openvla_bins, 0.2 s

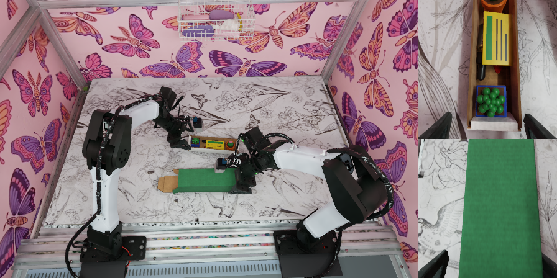R 75 143 894, -58 48 66, -5 -83 56, 88. L -75 -1 1000, 58 47 67, -9 85 -52, 78. Camera 877, 0 -54 -84

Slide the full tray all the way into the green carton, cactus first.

127 130 132 128 129 128 249 128 130 130 128 128 128 219
